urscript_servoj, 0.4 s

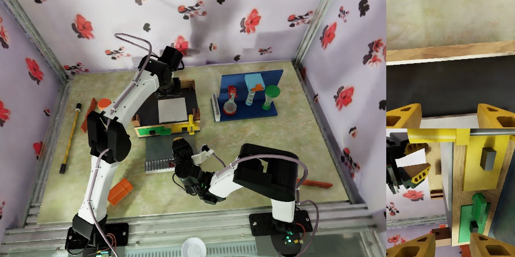R joints 68 108 36 59 52 100, 276 23 106, 96 25 -16, -15 -4 -99, 25. L joints -32 137 137 -64 -12 -26, 499 48 131, 46 -3 -89, -3 -100 2, 43. Camera -117 -19 841, 52 -2 -85, -7 -100 -2
servoj([1.1868, 1.8863, 0.6327, 1.0253, 0.9134, 1.7520]) # right
rq_move(187) # right
servoj([-0.5534, 2.3967, 2.3848, -1.1176, -0.2012, -0.4608]) # left
rq_move(138) # left

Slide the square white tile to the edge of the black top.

rq_move(185) # right
servoj([-0.5560, 2.3932, 2.3852, -1.1675, -0.1773, -0.4406]) # left
rq_move(135) # left
